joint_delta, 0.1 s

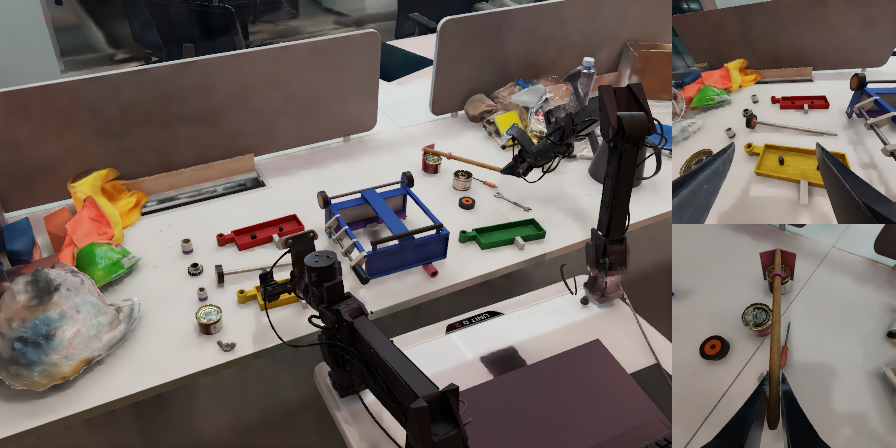R joints -19 101 61 -16 -36 -43, 425 -355 70, 60 38 -70, 54 -84 1, 12. L joints 8 2 0 -10 0 4, 239 338 120, 96 13 -24, 12 -99 -6, 88. Camera -663 619 930, 73 -32 -60, -40 -92 0

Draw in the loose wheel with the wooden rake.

R489496487488487486488
